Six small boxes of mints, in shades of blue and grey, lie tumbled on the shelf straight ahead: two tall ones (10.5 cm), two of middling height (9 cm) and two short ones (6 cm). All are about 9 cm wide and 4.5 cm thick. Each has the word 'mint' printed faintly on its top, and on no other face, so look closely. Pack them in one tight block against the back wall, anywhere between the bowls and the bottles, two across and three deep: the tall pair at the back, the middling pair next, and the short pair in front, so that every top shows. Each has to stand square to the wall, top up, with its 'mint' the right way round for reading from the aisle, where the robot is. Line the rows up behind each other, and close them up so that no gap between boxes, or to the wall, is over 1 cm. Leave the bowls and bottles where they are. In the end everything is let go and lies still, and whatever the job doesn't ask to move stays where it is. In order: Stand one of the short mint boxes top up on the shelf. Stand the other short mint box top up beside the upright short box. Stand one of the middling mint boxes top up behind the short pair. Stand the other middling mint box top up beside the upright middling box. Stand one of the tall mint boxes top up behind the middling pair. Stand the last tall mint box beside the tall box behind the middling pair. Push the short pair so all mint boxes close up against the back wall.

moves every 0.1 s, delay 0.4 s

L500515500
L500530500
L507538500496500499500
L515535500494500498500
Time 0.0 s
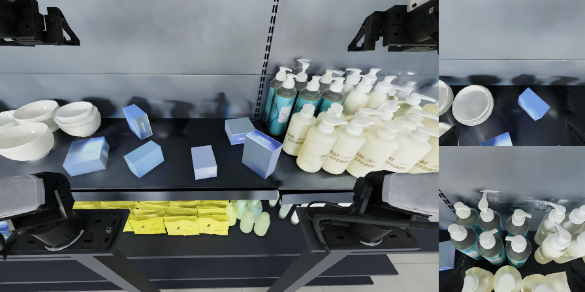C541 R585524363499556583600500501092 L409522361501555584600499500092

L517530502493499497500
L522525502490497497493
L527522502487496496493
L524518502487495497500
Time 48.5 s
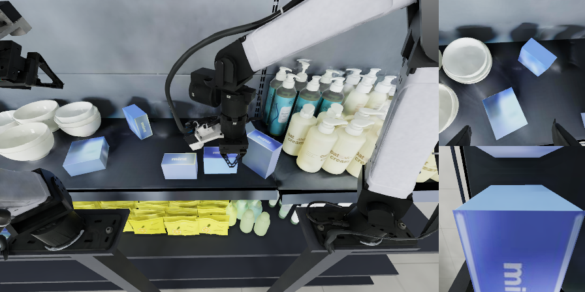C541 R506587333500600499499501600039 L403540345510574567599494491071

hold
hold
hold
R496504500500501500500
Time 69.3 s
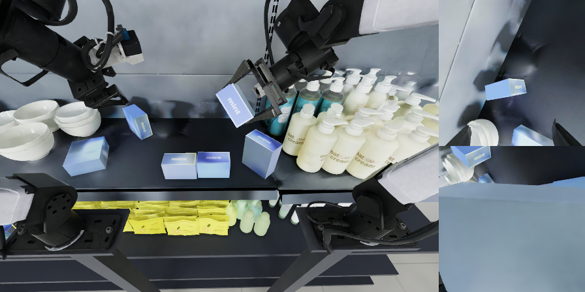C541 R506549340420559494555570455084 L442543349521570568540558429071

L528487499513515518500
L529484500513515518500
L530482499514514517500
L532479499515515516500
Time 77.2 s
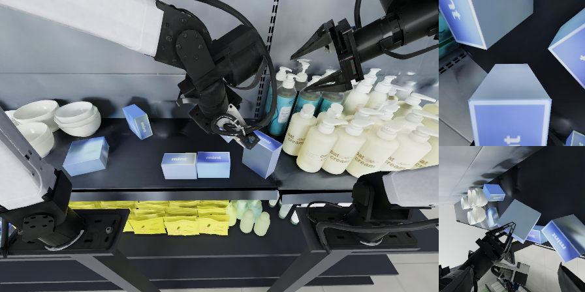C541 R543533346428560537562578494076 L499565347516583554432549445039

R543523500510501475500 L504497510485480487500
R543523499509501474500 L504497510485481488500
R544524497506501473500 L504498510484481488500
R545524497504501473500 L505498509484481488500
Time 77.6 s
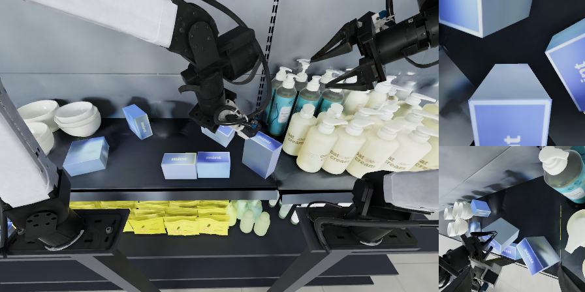C541 R554533348439561551573568505076 L497569348512590542445541427039

R544523496501502472500 L505498509484480489500
R543523494499502473500 L506497508485481489500
R531520495497502480500 L508494507490486490500
R529518495496502481500 L508494506491487491500
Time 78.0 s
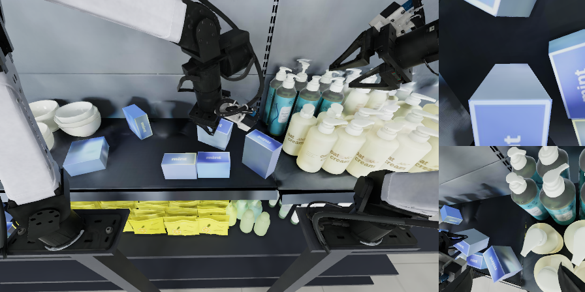C541 R567535349457565563587547511076 L495572350509596527463529412039

R529516495495503483500 L507494506492488492500
R530516495495504483500 L506495508492488492500
R523515496495503487500 L506493508494491493500
R515514496495502492500 L507495508496492494500
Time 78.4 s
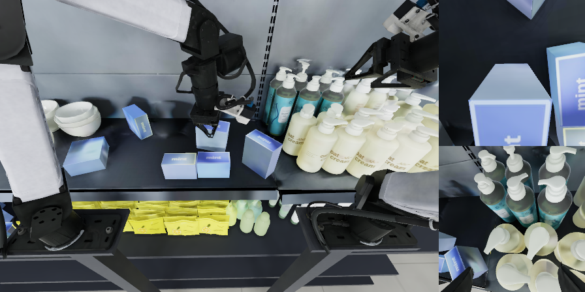C541 R578537348476570568597523511076 L494575351511599512481514403039

R510515496494502496500 L508496508497494494500
R508516496494502498500 L507498508498494495500
R508515497494502499500 L506499509498494495500
R507515497494502499500 L506499509498494495500
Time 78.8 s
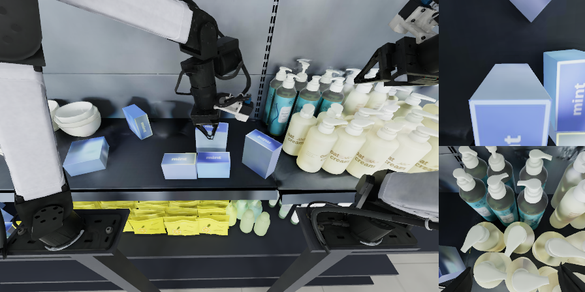C541 R584537347487571569599509510076 L493577351512599504491505401039

R505512498495502500500 L506500508498495495500
R503508498496501500500 L505501508498495495500
R502505499 L505498507499496495500
R501503499 L504497506500497496500
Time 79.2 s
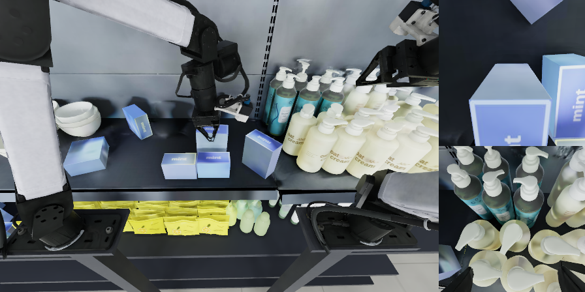C541 R585538347488572568599508509076 L493579351513599501495501400039

R500502499 L504497505501498497500
L503497505501498497500
L502497504500498498500
L502497504
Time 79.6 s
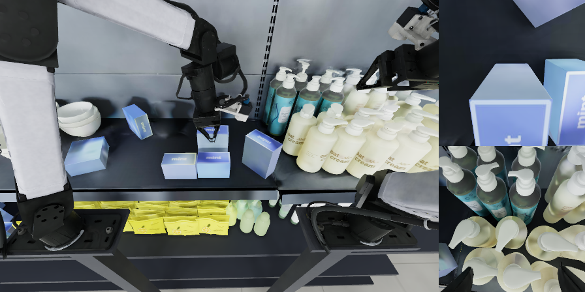C541 R586540346490574566599507508076 L494581352515599499498499400039

L502497504
L502497504
L502497503
L502497503
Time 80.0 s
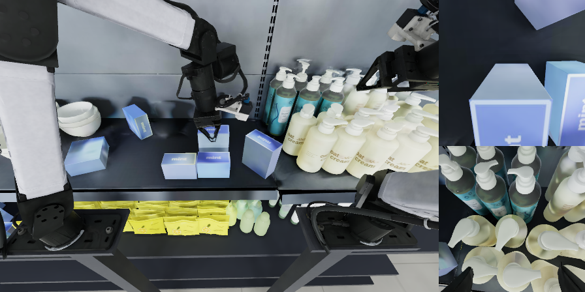C541 R586541346490575566599507508076 L494581352516599499499499400039

L503497502
L503497502
L502497502
L501498501
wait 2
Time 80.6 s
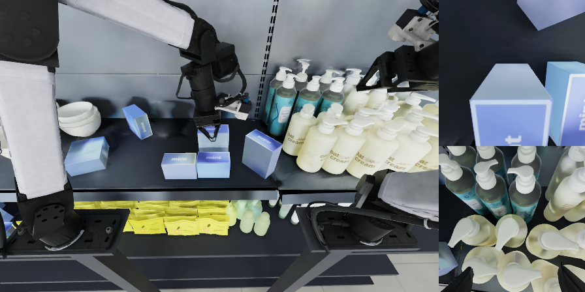C541 R586541346490575566599507508076 L494581352516599499500499400039

hold
L500502501
L499505501501500500500
L498508501501500501500
L496510499
L494511497500500503500
L493511496499500503500
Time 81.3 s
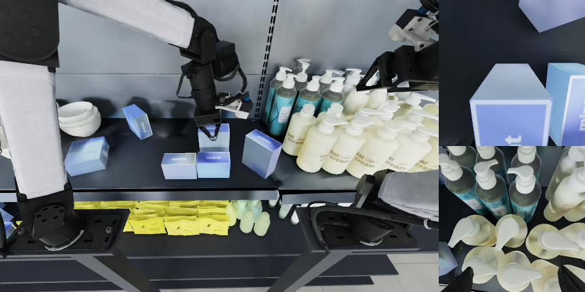C541 R586541346490575566599507508076 L495580353518598500500500400039

L492510495499500504500
L492510495499500504500
L492510495499500504500
L492510495499500504500
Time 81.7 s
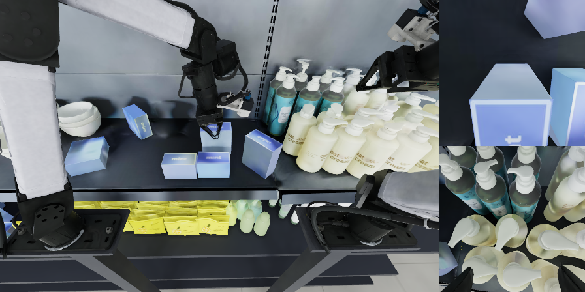C541 R586541346489575566599507508076 L496580354519598502500502400039

L493508496499500503500
L496504498
L498502499
hold
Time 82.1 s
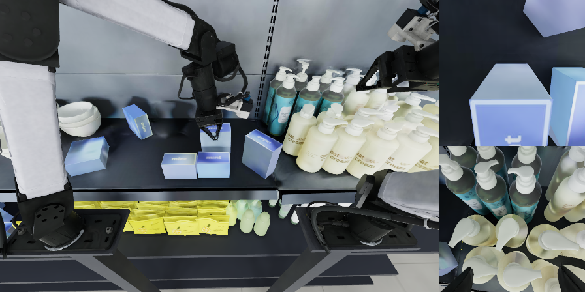C541 R586541346489575566599507508076 L495582353518598501500501400040

hold
hold
hold
hold
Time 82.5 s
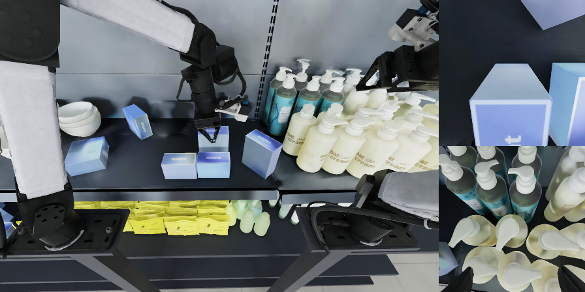C541 R586541346489575566599507508076 L494583353516599500500500400040

L501500500500500500532
L501500500500500500532
L501500500500501500517
hold
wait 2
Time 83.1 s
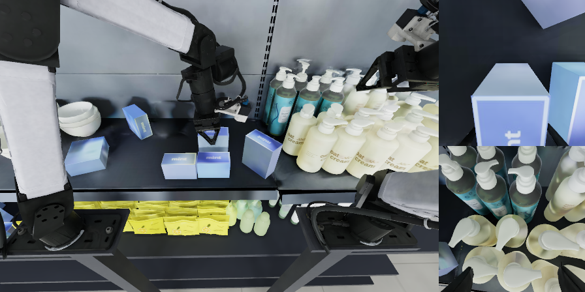C541 R586541346489575566599507508076 L494583353516599500500500400070

L500484503502500498500
L500469506503499497500
L496454508503499497500
L495443511505498496500
L492445512507492495500
L491452511509487496500
L488466510509481498500
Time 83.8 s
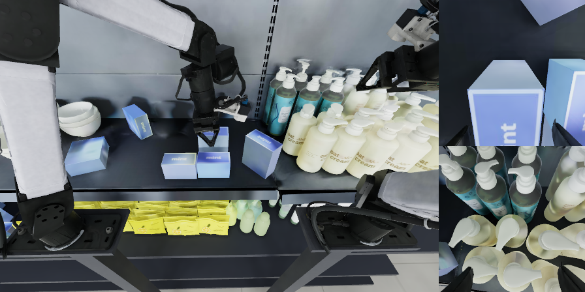C541 R586541346489575566599507508076 L493579352514599498500498400071

L486477511509476499500
L485483511509473498500
L483487511510472498500
L481489510509471498500
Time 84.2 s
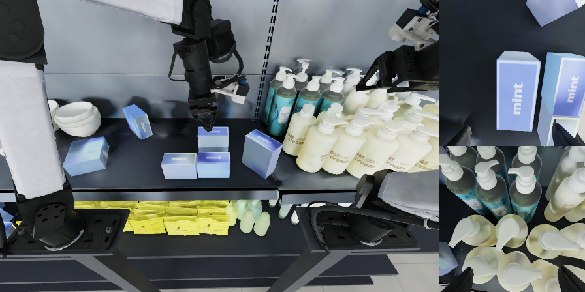C541 R586541346489575566599507508076 L491569354515599503507502400071

L480489511509471499500
L479489511510470499500
L478489511511470498500
L476489510511470498500
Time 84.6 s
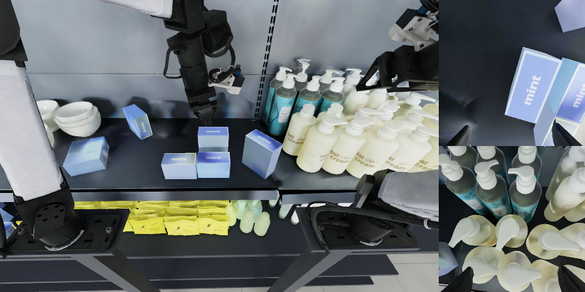C541 R586541346489575566599507508076 L488566357514598515533510406071

L476489510511470498500
L476489510512470497500
L475489510513470497500
L474489509513471497500
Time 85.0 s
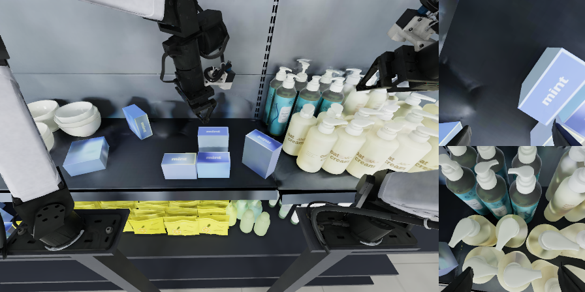C541 R586541346489575566599507508076 L484566360509596525554516417071

L474489509513471497500
L474490508513471497500
L473490508514470496500
L472491508514470496500
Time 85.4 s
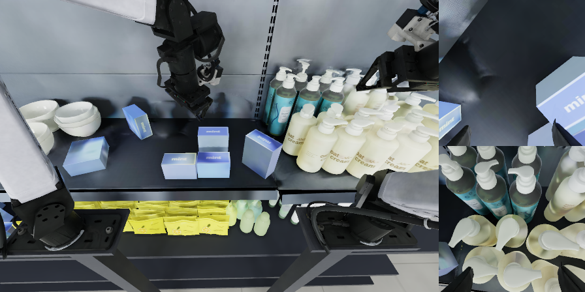C541 R586541346489575566599507508076 L477566362501593537576523440071

L472490508515471496500
L471491508515471496500
L470491508515471496500
L469491508516471496500
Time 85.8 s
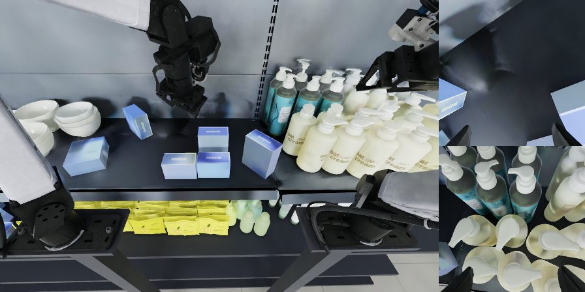C541 R586541346489575566599507508076 L472567364493590544588526461071

L469491508517471496500
L468492507517471496500
L467492507517471496500
L467492506518471495500
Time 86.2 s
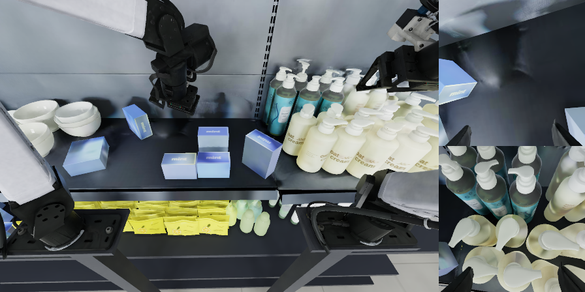C541 R586541346489575566599507508076 L465568366482584551596526491071

L467492505518472495500
L467492505518472496500
L467493505518472496500
L466495505519472496500
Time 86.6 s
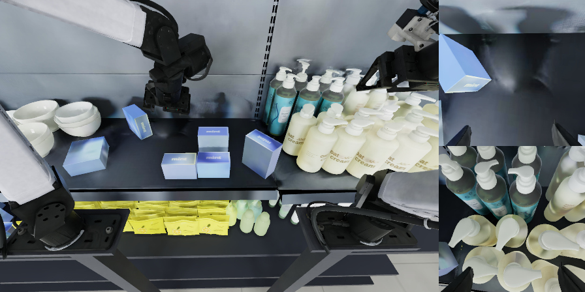C541 R586541346489575566599507508076 L457569367470579554595522520071

L467497505518474497500
L473496504514480498500
L477498505511485499500
L480500505509489500500
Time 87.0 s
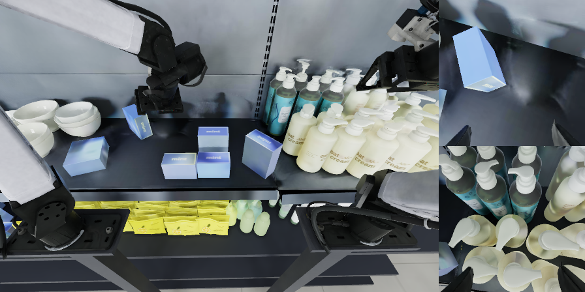C541 R586541346489575566599507508076 L449570368459573556588514546071

L481502504507491501500
L482501503505493502500
L484501503505494502500
L484501503504494502500
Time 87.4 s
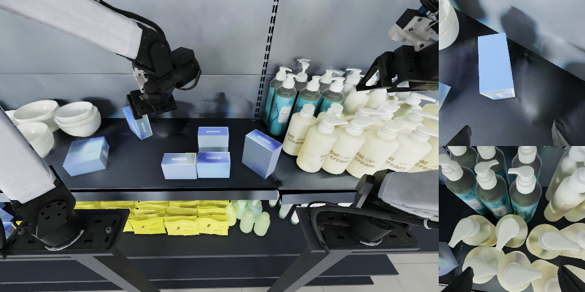C541 R586541346489575566599507508076 L444571370453568556579504561071

L484502502504494503500
L485501502503494503500
L488501500502496503500
L490500500502497503500
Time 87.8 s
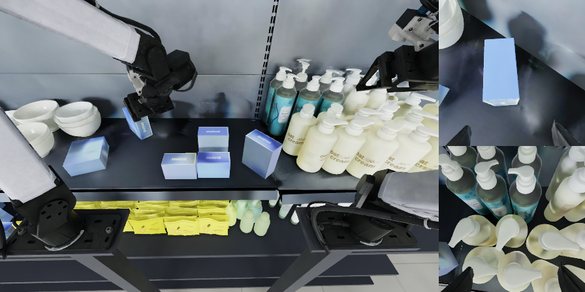C541 R586541346489575566599508508076 L441572371451567556576501565071

L491498500502497503500
L491498500502497503500
L491498500502498503500
L493498499501498503500
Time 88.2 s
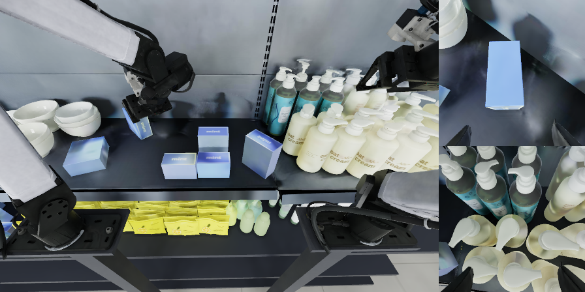C541 R586541346489575566599508508076 L440573371450566555574500567071

L496498500
L498498500
hold
hold
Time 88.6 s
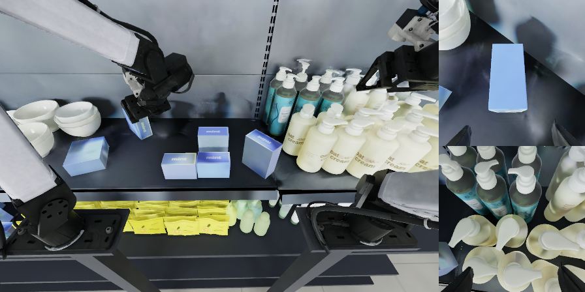C541 R586541346489575566599508508076 L438573371448565555573500568071

hold
hold
L491511503498499501500
L480521506497498502500
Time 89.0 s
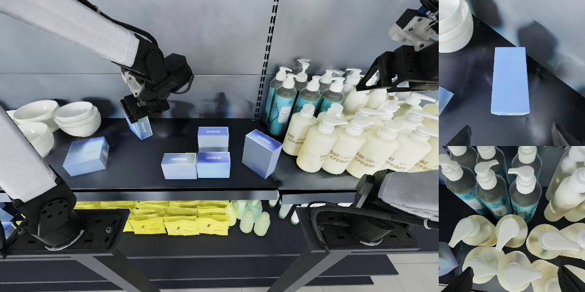C541 R586541346489575566599508508076 L437572372447564556572500569071

L482521503495499503500
L485520504494502503500
L489519509497503501500
L487521510496503501500
L488522507494504502500
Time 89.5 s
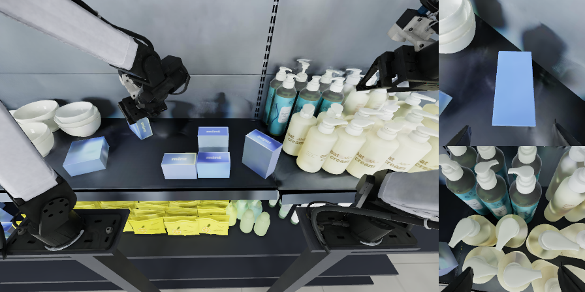C541 R586541346489575566599508508076 L432576373444564553569502572071

L492517506495504501500
L495513504496504500500
L499510502496504499500
L501508499496504499500
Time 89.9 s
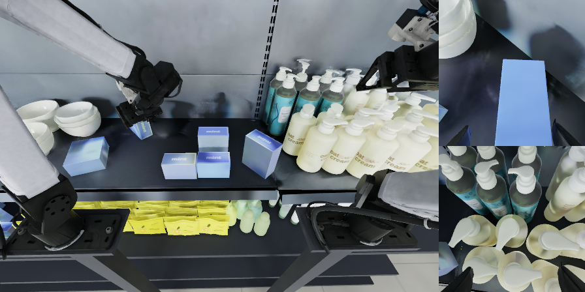C541 R586541346489575566599508508076 L428580377443563553569500573071

L503507499497503499463
L503506498497503499463
L503506498497503500483
L503505498497502499494
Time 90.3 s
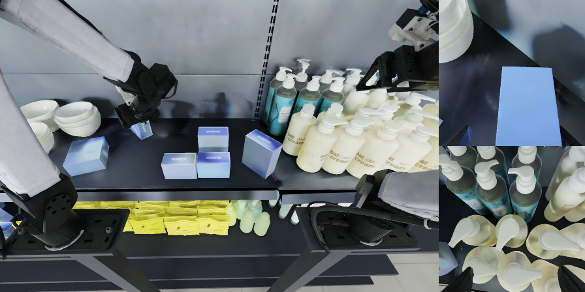C541 R586541346489575566599507508076 L426583379443563553569502572071

L502505498498502499495
L502505498498502499495
L508487500499502497505
L513468502500502494500
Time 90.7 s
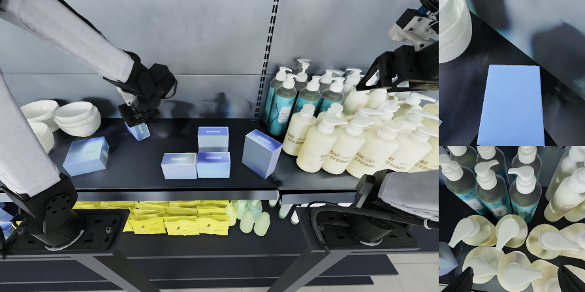C541 R586541346489575566599507508076 L426583379444563553570503571040

L516464501500499486500
L519463504503496478500
L520466505505492473500
L519470503504490472500
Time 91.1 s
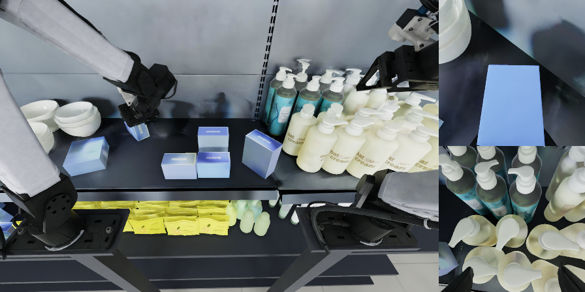C541 R586541346489575566599507508076 L426583377444566550571508570040

L518473501503488472500
L520474500503488472500
L522473500503487472500
L522473499503487472500
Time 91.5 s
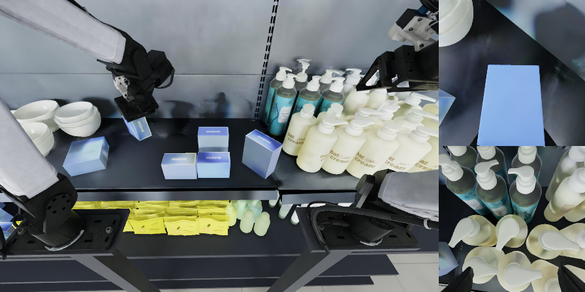C541 R586541346489575566599507508076 L430579373456580540569501572040

L523474499502487472500
L523475498501487472500
L524477498500487472500
L525478497500487472500
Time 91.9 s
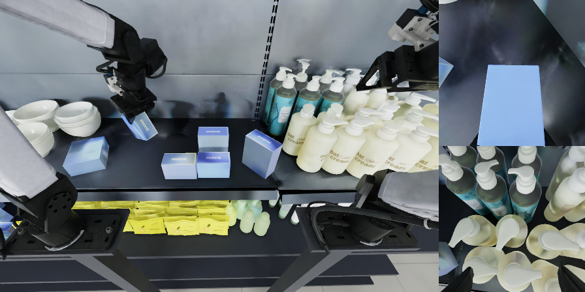C541 R586541346489575566599507508076 L434578369471591530561493579040

L525479497499487473500
L526480496498487473500
L526483495497487473500
L526484494496487473500
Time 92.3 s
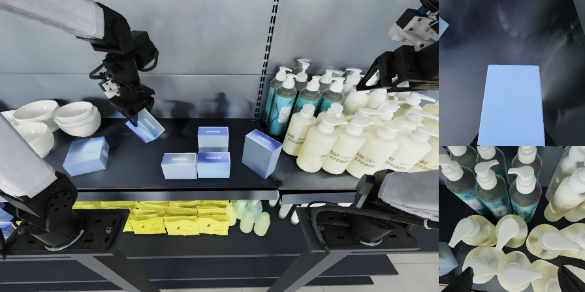C541 R586541346489575566599507508076 L439577364494598518546486588040

L525488490494488474500
L525491488493488474500
L525493489492488474500
L525491490492488474500
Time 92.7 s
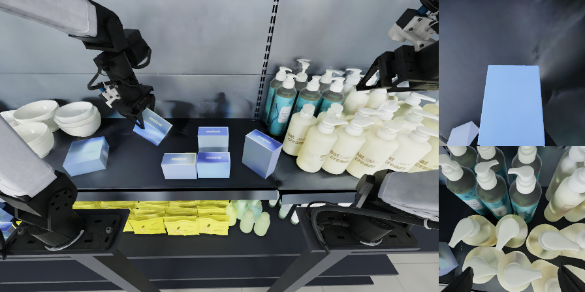C541 R586541346489575566599507508076 L445576362515598512531484594040

L525491490492488473500
L524491491492488474500
L520489494495491480500
L516490497497493485500
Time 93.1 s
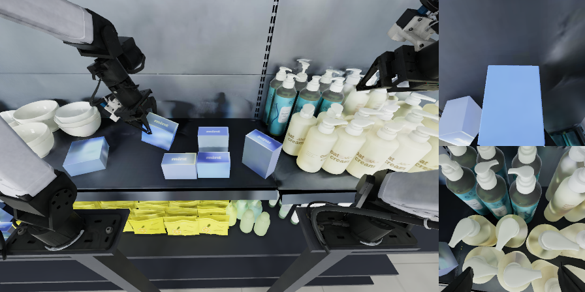C541 R586541346489575566599507508076 L451579357536593503517490598040

L513492499498495488500
L510494499499495490500
L509495500499495490500
L508495500499496491500
